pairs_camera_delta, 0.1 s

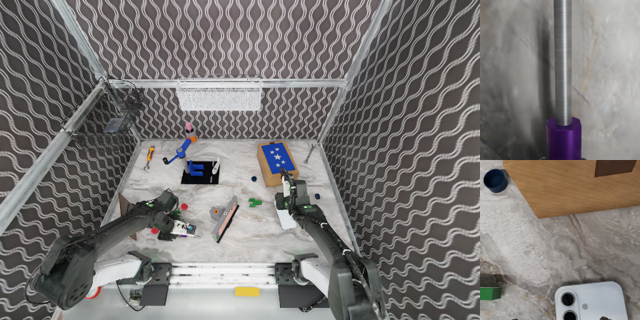R 189 168 863, -16 -4 99, 99 1 16, 46. L -262 320 822, 25 62 74, -16 79 -60, 17. Camera 883, 1 -62 -79

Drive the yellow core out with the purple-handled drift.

R: position x=-21 y=+4 z=-9 rotation rx=-10.2 ry=+5.0 rz=+6.4 grip=+1 | L: position x=+1 y=-36 z=-9 rotation rx=-0.9 ry=+1.9 rz=+2.6 grip=-14
